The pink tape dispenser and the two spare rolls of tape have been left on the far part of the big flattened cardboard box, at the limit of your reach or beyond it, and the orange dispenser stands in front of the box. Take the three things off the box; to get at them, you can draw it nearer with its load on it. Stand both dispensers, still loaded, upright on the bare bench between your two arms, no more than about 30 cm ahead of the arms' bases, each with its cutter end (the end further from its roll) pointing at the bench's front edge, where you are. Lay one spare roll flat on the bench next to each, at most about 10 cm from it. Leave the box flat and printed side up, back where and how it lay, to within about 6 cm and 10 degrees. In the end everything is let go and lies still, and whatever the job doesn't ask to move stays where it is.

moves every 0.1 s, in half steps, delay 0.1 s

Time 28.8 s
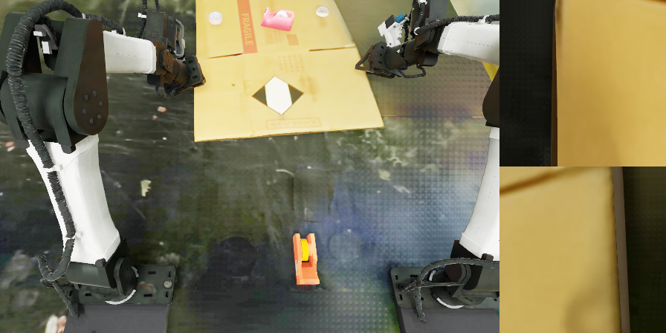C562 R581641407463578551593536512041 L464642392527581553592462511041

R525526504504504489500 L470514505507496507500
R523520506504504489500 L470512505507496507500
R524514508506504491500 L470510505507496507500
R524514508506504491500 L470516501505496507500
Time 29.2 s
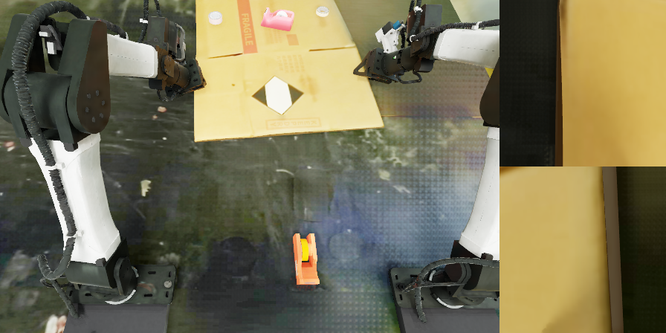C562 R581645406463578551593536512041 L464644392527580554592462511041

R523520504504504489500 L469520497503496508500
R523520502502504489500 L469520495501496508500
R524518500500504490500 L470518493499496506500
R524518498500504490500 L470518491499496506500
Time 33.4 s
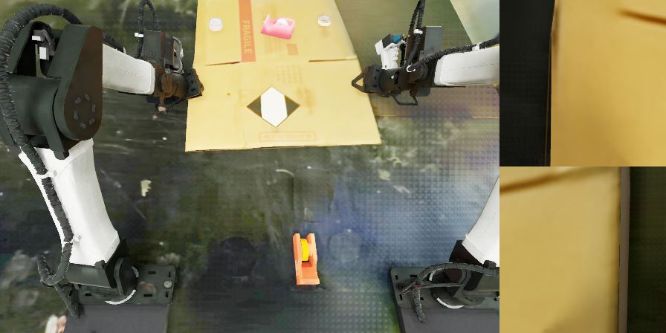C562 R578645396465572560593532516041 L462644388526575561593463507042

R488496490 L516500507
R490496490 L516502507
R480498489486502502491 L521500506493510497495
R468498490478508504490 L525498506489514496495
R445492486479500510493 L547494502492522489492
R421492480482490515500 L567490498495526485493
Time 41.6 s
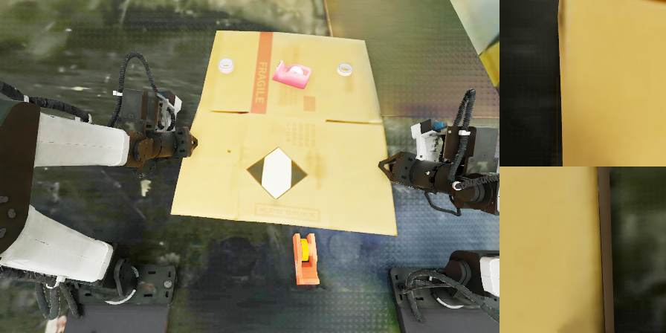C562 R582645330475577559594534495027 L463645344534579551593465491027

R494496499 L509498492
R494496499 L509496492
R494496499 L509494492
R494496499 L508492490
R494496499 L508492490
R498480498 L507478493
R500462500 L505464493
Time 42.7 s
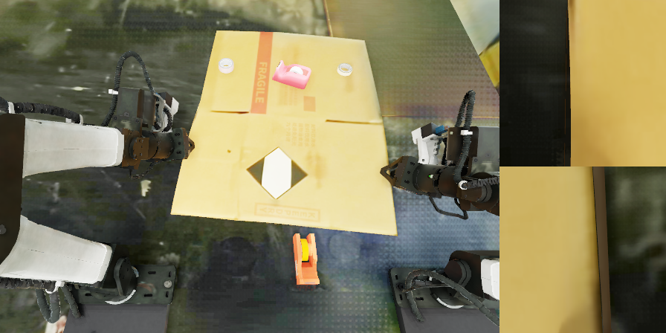C562 R582644325476581553594533493027 L462644341533582547594466494027

R488372579520474496510 L521392547514508499505
R476360594521456492510 L525364569520510500505
R450374619522430486520 L534350600522514508515
R424400632519410482515 L545354612521520516513
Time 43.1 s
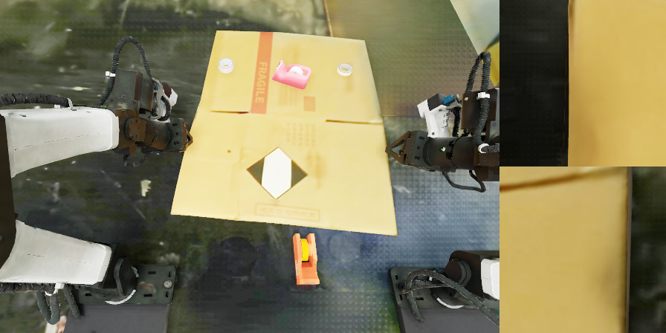C562 R581629335474581552596528504039 L461637344531585543595468494033

R401434640521400480521 L556390628516524523519
R388448644527396481513 L564434631509524527513
R387452649534396486520 L567464632505522528518
R387452652537396489513 L568466638509522527512
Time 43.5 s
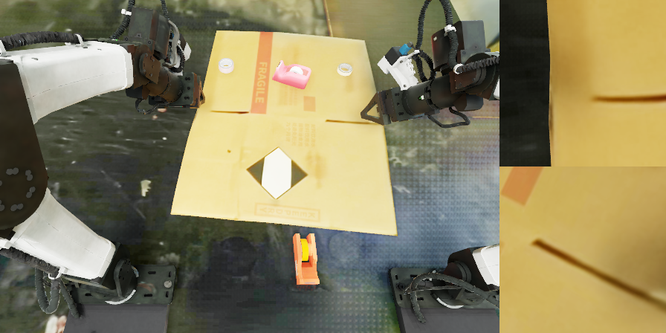C562 R568624356463584539587516547066 L467626365524587544597481485058

R394452645537402493517 L567456636512520524515
R398454630536408498510 L566452630516520521509
R409458606527426501509 L560450609515516516507
R419462590521442504500 L555454592512514510500
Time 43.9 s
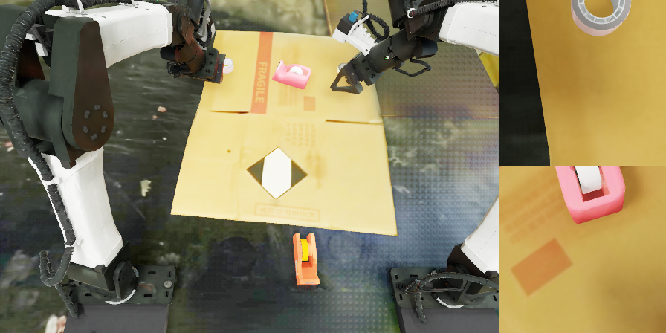C562 R554622380454583531558502581087 L474627386514590542597495478075

R436466564514462508500 L549456566511510504500
R449472544508476509500 L546456551510508500500
R465474521504484511500 L542454529511508496500
R474474513504490511500 L542452521511508494500
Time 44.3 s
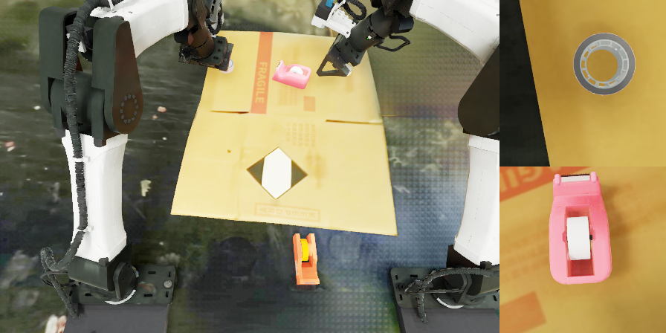C562 R546621390451583527543496590089 L476628396510591541597500475077

R479474508504492513500 L541450515513506494500
R480472514506494513500 L542448519515506493500
R479470518509494515500 L542448519517506493500
R477470520511494514500 L542446521517506491500
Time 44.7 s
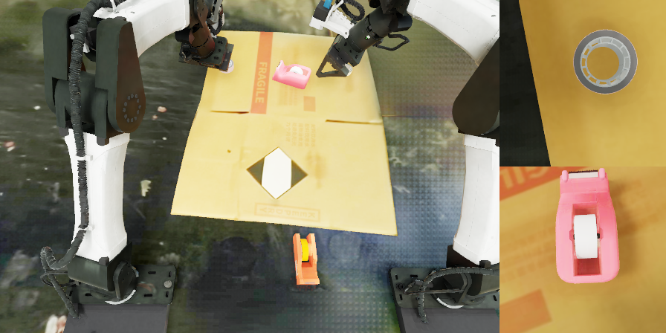C562 R546621389451584524542498591089 L476628395510591540597501475077

R480476516508494513500 L538450520515506491500
R486484513506496509500 L526458518513504494500
R492490510505498505500 L512474512509502494500
R497496507 L505486505505500495500
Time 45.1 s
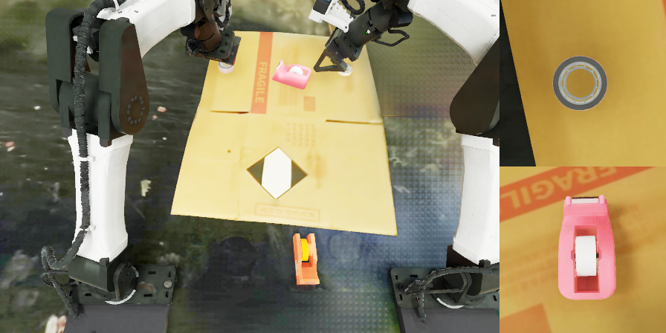C562 R543618391446581525540498592089 L480624397512589544596500472077

R499498506 L503488506
R501498506 L503488504
R501500506 L500490500
R501500504 L500492498
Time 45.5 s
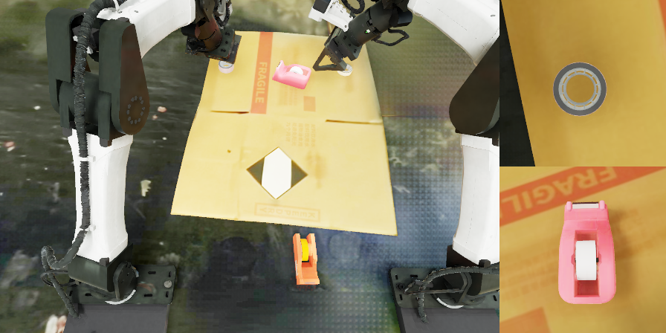C562 R543618391446580525540498592089 L481623398513588545596500472077

L500492498
L499494496
L499494494
L499494494
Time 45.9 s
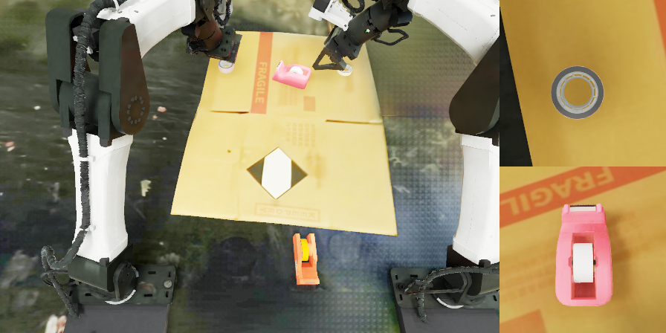C562 R543618392445580526540497592089 L481623398514588545596500472077

L499494496
L498496500
L498500500
hold
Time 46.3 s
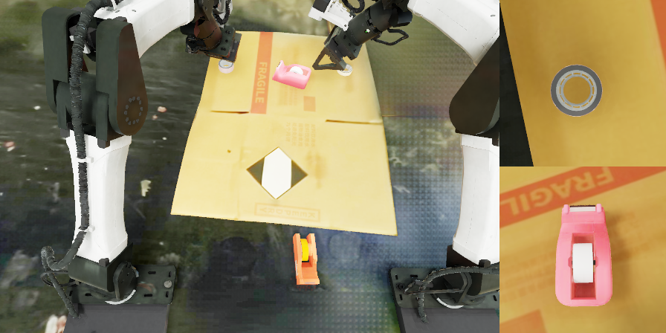C562 R543618392445580526540497592089 L481622398514588546596499472077

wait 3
R494516501
R487530504
R473556509500498498500
R464576513
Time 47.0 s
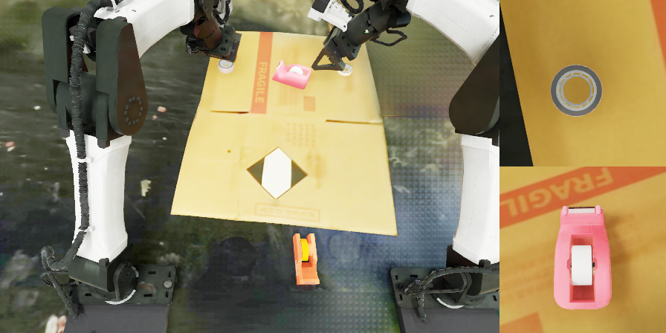C562 R542619392445579527539496592089 L481622398514588546596499472077

R456592516
R455594520
R458582524
R460568526
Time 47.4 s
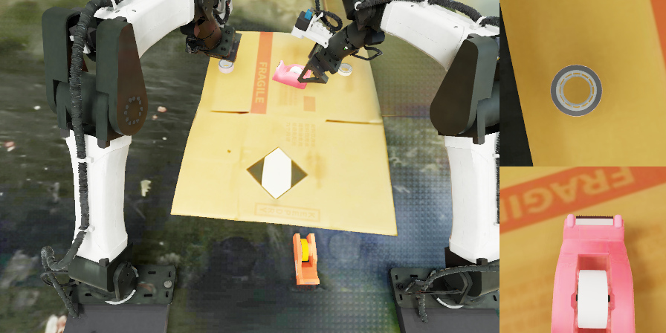C562 R535632393445580524536497593089 L481622398514588546596499472077

R468548526502506498495
R473530529504506499495
R485506527506506501490
R492494522506506501490
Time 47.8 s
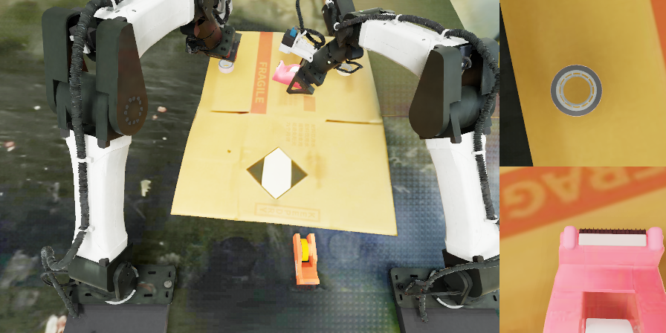C562 R530643394446581522536499593084 L481622398514588546596499472077

R497488517504506501490
R499490514504506499490
R498490513502504500490
R498490513504504499490
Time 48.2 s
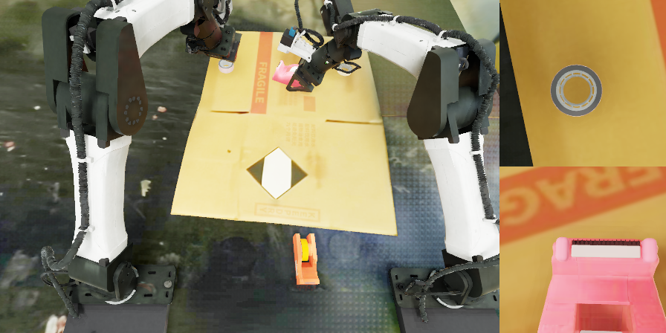C562 R529643395446581523536498593068 L481622398514588546596499472077

R499492508502504500490
R500502502498504500490
R500502500498502500490
R500502500500500500490
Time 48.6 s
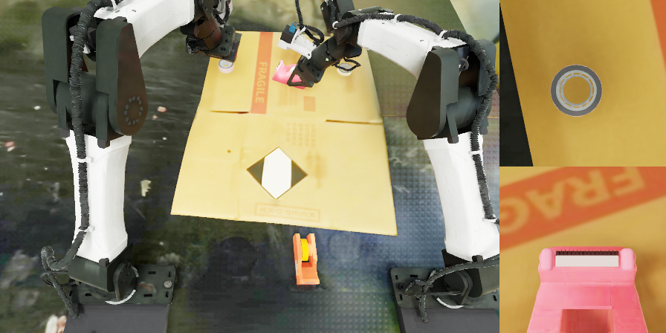C562 R529641397446580525538496592053 L481622398514588546596499472077

R500502498500500500490
R500502498500500500495
R500502498500500500495
R500508498500500500495
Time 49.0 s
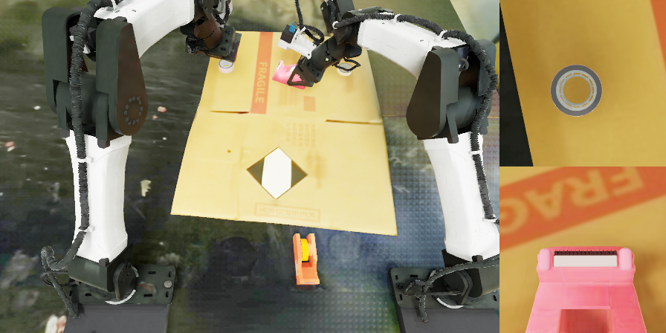C562 R529641397446580525538496592051 L481622398514588546596499472077

R500512498500500500505
R500512498
R500512498
R500512498
R500512498
R500512498
R500512498
R500510498
R500510498
R500510498
R500512498
R500496498
R500480498
R503464493
R504448489
R506418468500492500500
R507388448500486500500
R497380405500470500500
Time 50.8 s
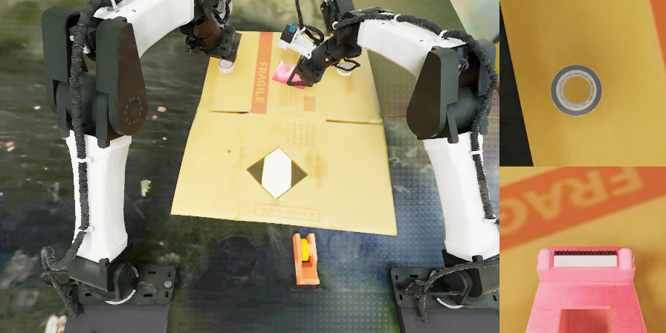C562 R529641396446581525538497592051 L481622398514588546596499472077

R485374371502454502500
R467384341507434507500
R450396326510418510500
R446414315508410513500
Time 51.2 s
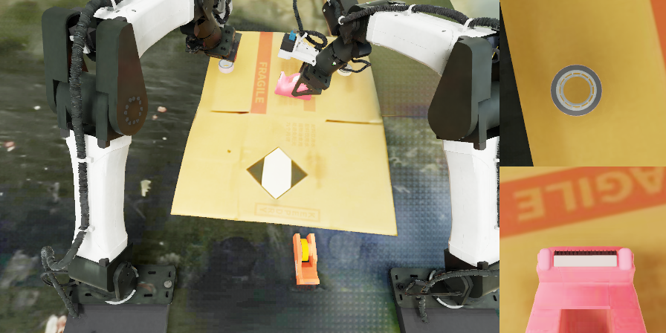C562 R528635379447584511521500598051 L481622398514588546596499472077

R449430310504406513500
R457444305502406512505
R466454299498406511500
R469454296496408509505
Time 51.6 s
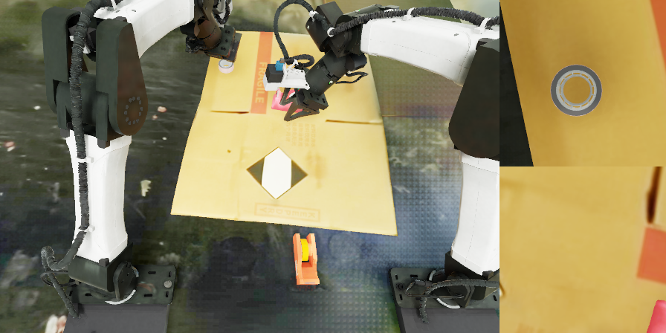C562 R519630353444583490477496597043 L481622398514588546596499472077

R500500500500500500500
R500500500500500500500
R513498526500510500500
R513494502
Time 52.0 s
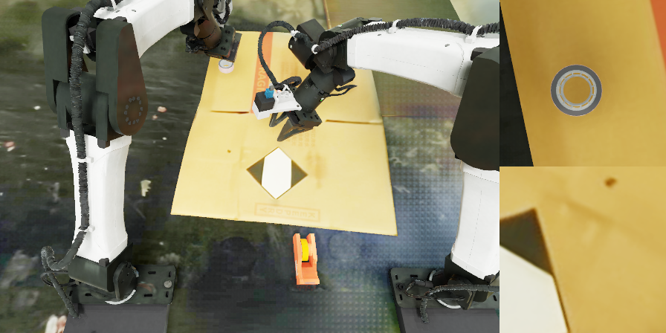C562 R515631342447583481460495592040 L481622398514588546596499472077

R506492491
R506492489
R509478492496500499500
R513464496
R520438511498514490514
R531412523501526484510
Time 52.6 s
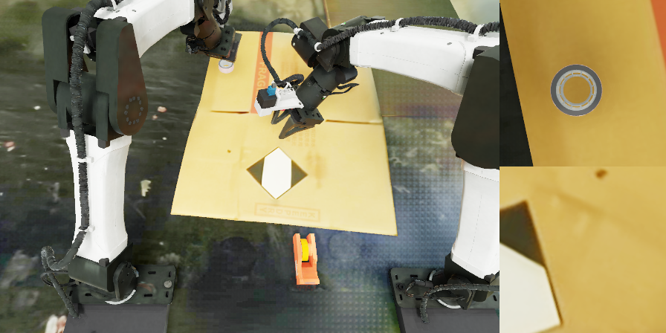C562 R515630344447583482461495592042 L481622398514588546596499472077

R554408549501546471522
R575410566499562462516
R594432581495570458524
R607464586490572457515
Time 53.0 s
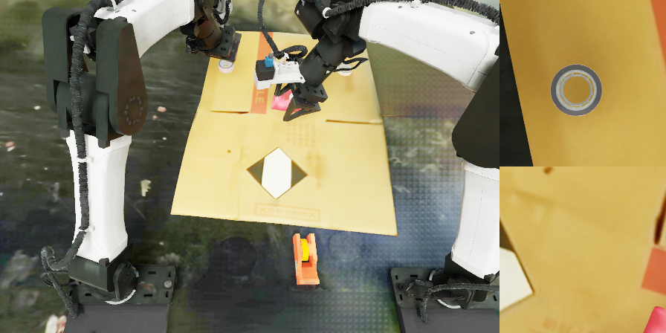C562 R518618354452588498478491597070 L481622398514588546596499472077

R608504570480562459515
R601522553477552462508
R582516528479534471505
R567502512482522481500
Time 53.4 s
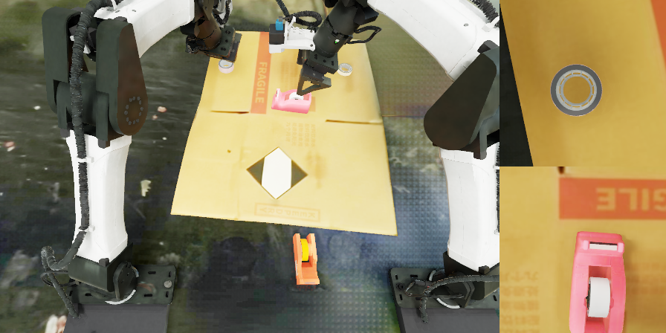C562 R528616371467594509506493600089 L481622398514588546596499472077

R552494493485512486500
R540494485486508490500
R533498478486506492500
R527498481489504494500
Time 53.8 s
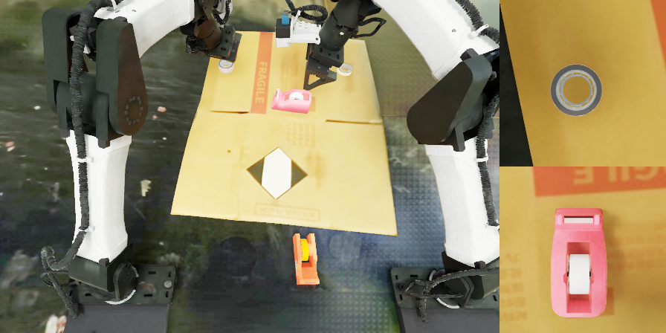C562 R533616373471595508511495599089 L481622398514588546596499472077

R525500483489504494500
R526498485491504494500
R522498488493504495500
R517500491495504497500
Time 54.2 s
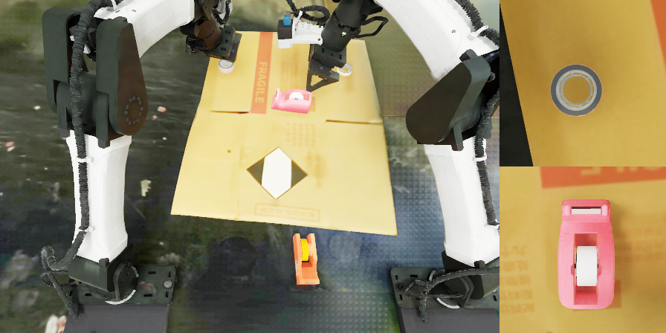C562 R534616372473596506512497599089 L481622398514588546596499472077

R509498494
R503496493
R499490496
R498490498
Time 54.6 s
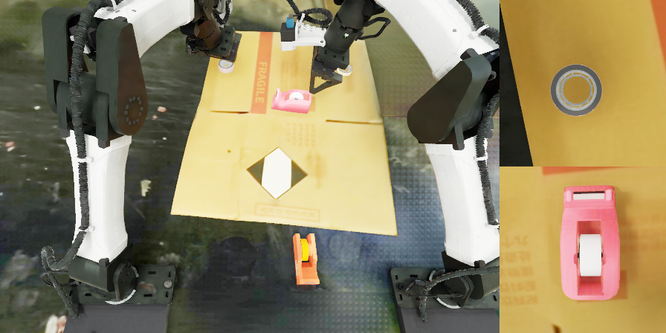C562 R536617371474597504513500599089 L481622398514588546596499472077

R498490498
R498488500
R498488500
R496484503
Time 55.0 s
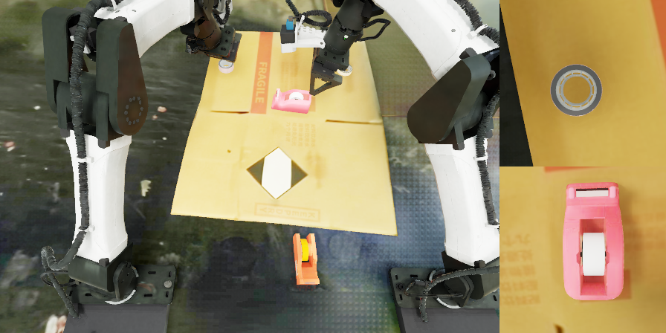C562 R536618371475597503513501599089 L481622398514588546596499472077

R496486503
R496486503
R496488503
R498492502
hold
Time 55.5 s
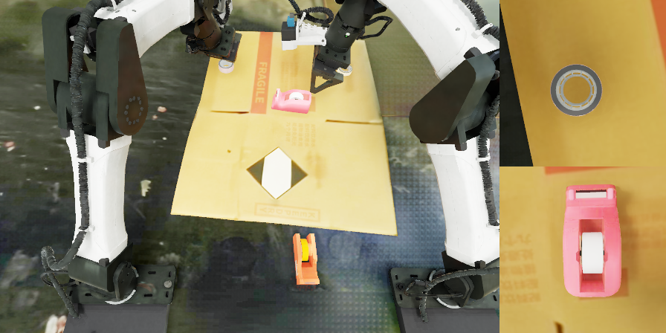C562 R536616371474597504513499599089 L481622398514588546596499472077

R498502502
R498504502
hold
R489514520507500505500
R479522540516498509500
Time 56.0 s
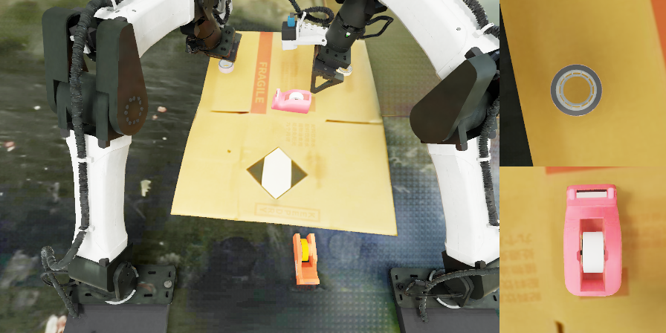C562 R536616371474597504513500599089 L481622398514588546596499472077

R473538541517498513500
R472544538517498517500
R472544527513496518500
R468536526512496520500
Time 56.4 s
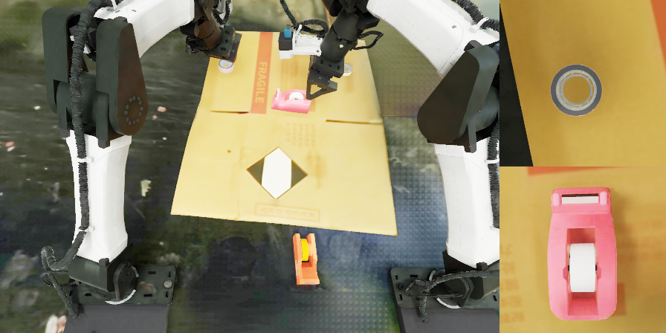C562 R535625372473596506513498599089 L481622398514588546596499472077

R466530524512496520500
R468532516507496519500
R469528510505496515500
R470522512504496513500
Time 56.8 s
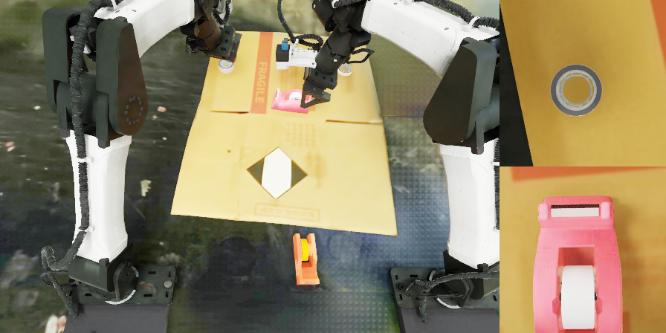C562 R534632373469595507513497599089 L481622398514588546596499472077

R470520512504498511500
R471528509502498510500
R470536503499498508500
R467542500497498509500
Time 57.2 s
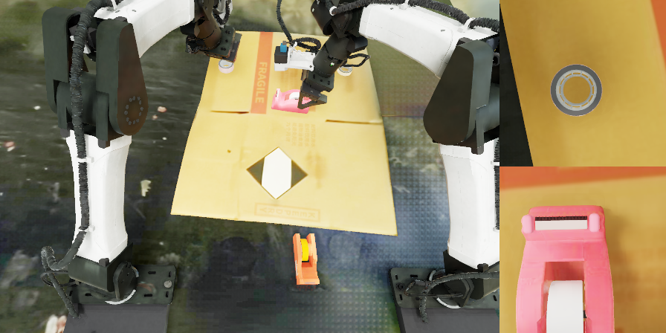C562 R533634375468594510513494599089 L481622398514588546596499472077

R467550496497496507500
R468554494495496505500
R476550488491496504500
R482544481486498502500
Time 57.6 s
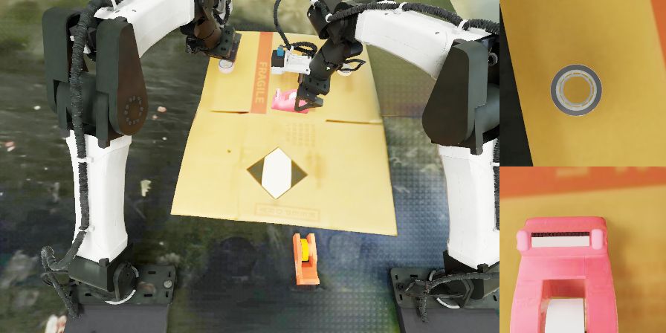C562 R531637375467594511513493599089 L481622398514588546596499472077

R487544482486498502493
R487544482486498502493
R487544482486498502486
R487544482486498502486
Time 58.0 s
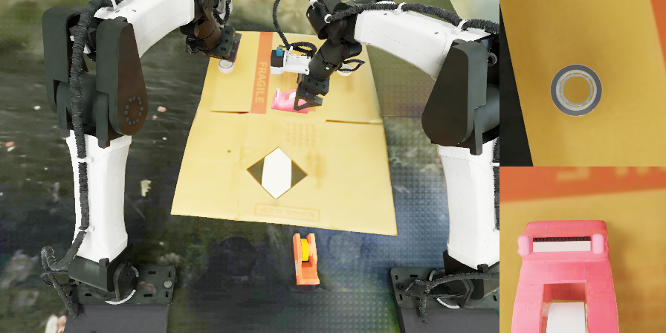C562 R530637375467594511513493599081 L481622398514588546596499472077

R487544482486498502486
R489544484488498500486
R492538487490498500486
R495520493494498501486
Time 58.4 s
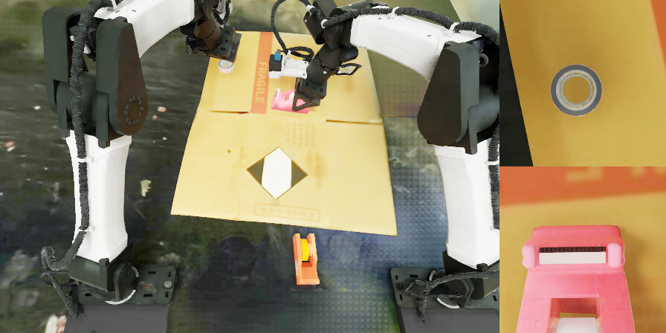C562 R529641373466594507513497599059 L481622398514588546596499472077

R498502498498500500486
R500494500500500500486
R500494502502500500493
R500494502502500502493
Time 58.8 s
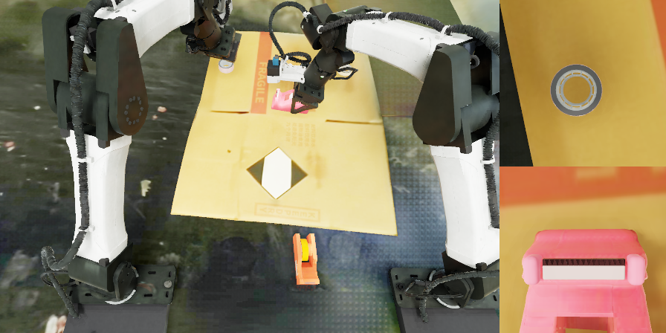C562 R529643373466594505512499599051 L481622398514588546596499472077

R500500502502500502493
R500506500
R500506500
R502506500
R502504500
R500504500
R502504500
R500504500
R502504500
R502504500
R500490500
R500474500
R502458500
R502442500
R506416491502496502490
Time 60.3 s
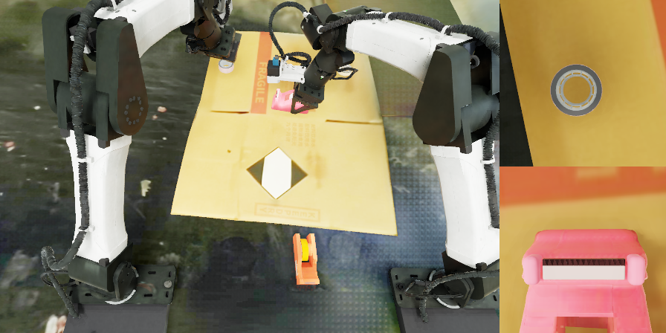C562 R529643372466594504512500599051 L481622398514588546596499472077

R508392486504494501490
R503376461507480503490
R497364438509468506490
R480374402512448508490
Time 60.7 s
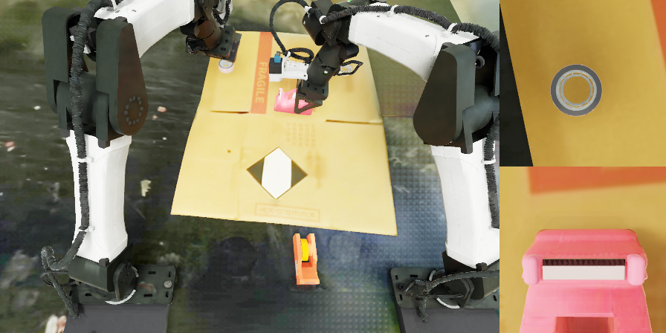C562 R530638369468595499510504599051 L481622398514588546596499472077

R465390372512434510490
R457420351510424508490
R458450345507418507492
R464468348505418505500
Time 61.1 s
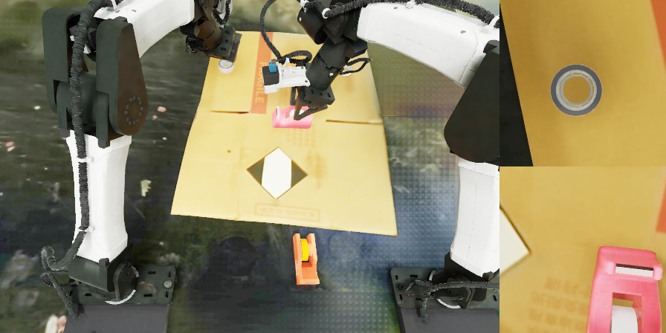C562 R524626350466594492480501598040 L481622398514588546596499472077

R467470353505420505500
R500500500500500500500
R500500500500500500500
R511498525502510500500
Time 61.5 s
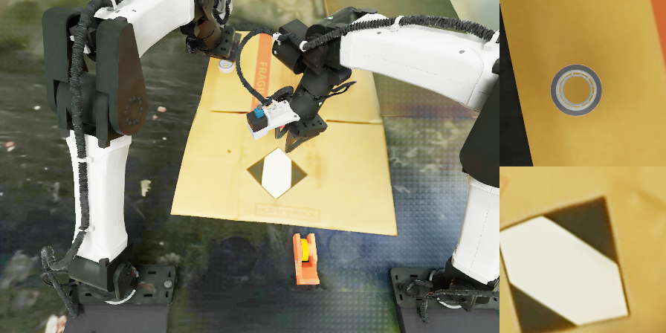C562 R518626332470593480454504589038 L481622398514588546596499472077

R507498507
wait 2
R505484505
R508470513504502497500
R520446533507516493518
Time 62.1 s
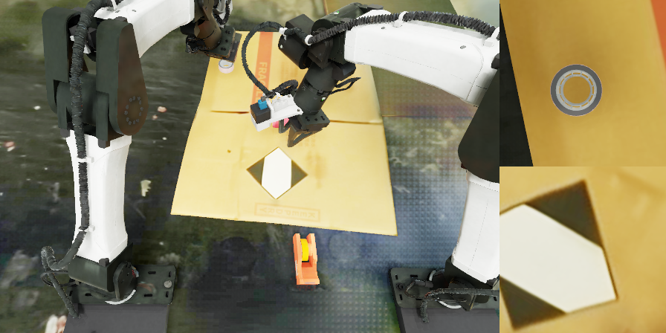C562 R519626334469593482457504590038 L481622398514588546596499472077

R532426553512532488518
R551438582513548479531
R575458602511562472522
R584484607506560468523
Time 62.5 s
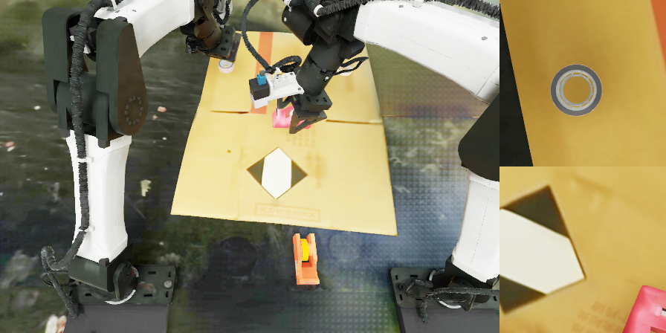C562 R519616343467594492469497595071 L481622398514588546596499472077

R583502597504554467512
R570508571501538473508
R558504551500524480500
R547498526499514484500
